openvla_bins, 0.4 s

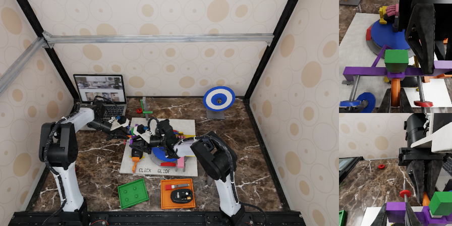R -174 143 859, -98 11 18, 4 -73 69, 25. L -217 117 915, 80 44 41, -5 72 -69, 13. Camera 879, 0 -65 -76

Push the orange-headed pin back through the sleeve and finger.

128 128 128 127 129 128 116 125 129 130 128 125 130 88
